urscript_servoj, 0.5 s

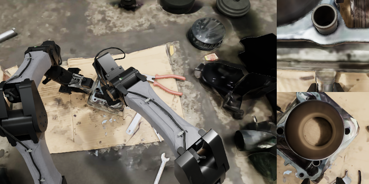R joints 43 116 103 -55 7 12, 358 82 133, 34 16 -93, 49 -87 3, 34. L joints 13 128 97 -66 32 119, 401 232 35, 0 -53 -85, -97 21 -12, 23. Camera 60 -12 821, 40 3 -91, 8 -100 0
servoj([0.7560, 2.0189, 1.7937, -0.9683, 0.1280, 0.2045]) # right
rq_move(162) # right
servoj([0.2187, 2.2284, 1.6862, -1.1581, 0.5576, 2.0700]) # left
rq_move(191) # left

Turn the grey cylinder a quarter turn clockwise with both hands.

servoj([0.7593, 2.0265, 1.8104, -0.9911, 0.1038, 0.2213]) # right
rq_move(163) # right
servoj([0.2173, 2.2327, 1.6889, -1.1538, 0.5489, 2.0671]) # left
rq_move(255) # left
